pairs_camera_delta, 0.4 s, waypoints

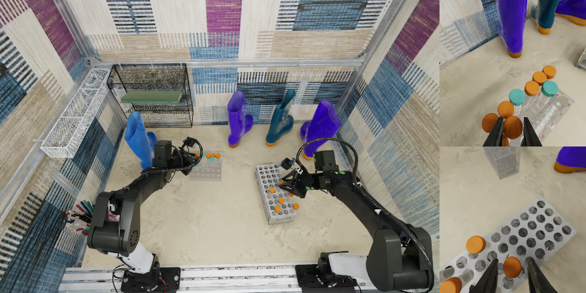R 250 143 846, -61 17 78, 49 -68 54, 33. L -106 46 923, 58 -20 79, 73 56 -40, 20. Camera 889, -1 -62 -78

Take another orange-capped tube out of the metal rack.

R: position x=+0 y=+0 z=+0 rotation rx=-0.7 ry=-0.4 rz=-0.5 grip=-17 | L: position x=+0 y=-1 z=-4 rotation rx=-0.7 ry=-0.2 rz=+0.5 grip=+20
